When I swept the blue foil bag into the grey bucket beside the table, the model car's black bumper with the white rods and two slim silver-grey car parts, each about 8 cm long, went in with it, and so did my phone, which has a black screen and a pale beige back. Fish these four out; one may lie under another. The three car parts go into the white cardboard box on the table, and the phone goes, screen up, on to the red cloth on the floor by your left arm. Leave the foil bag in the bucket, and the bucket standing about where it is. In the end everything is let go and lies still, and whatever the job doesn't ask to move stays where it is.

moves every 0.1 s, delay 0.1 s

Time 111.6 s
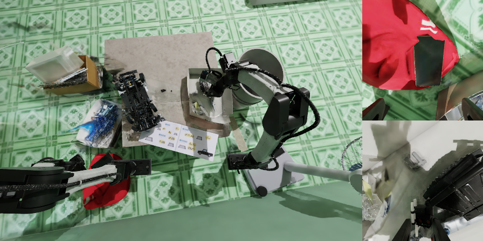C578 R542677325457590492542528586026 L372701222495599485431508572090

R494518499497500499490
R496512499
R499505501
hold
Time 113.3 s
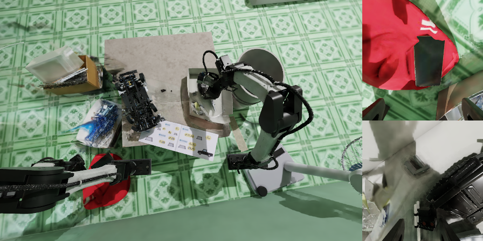C578 R539681325456589489541531586041 L372701222495599485431508572090

R516442503
R521436501
R525432497
R527429495
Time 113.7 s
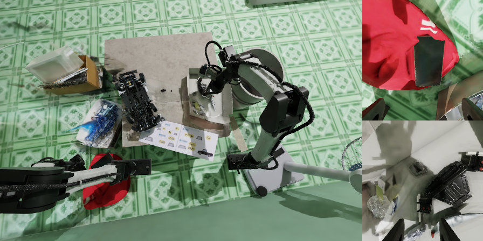C578 R540669328456589489542531586041 L372701222495599485431508572090

R522444492
R517461489
R512477486
R509482489
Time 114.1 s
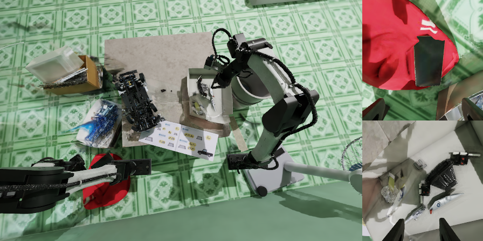C578 R544658329456589489542531585041 L372701222495599485431508572090

R508482494
R508482495
R508482496
R508482496
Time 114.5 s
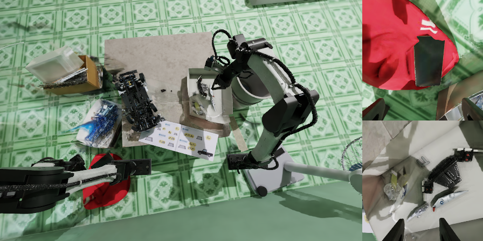C578 R544658328457589487542532585041 L372701222495599485431508572090

R508482496503500499500
R508482496503500499500
R507481496
R508482496
R508482496
R508482496
R500500500500500500500
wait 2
R502499500
R503499500
R502499500
R502499500
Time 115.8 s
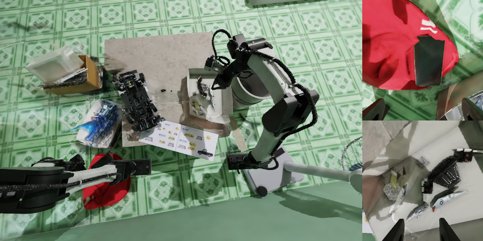C578 R544658328457589488542532585041 L372701222495599485431508572090

R502499500
R502499500
R502499500
hold
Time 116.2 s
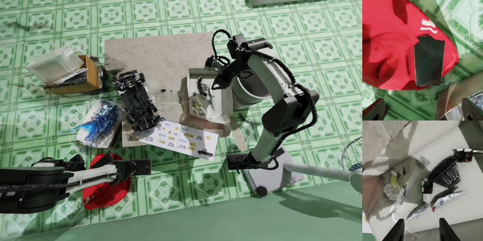C578 R544658328457589488542532585041 L372701222495599485431508572090

hold
hold
hold
hold
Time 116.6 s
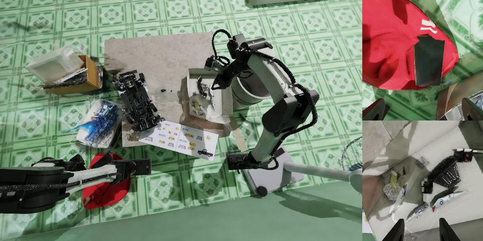C578 R544658328457589488542532585041 L372701222495599485431508572090

done
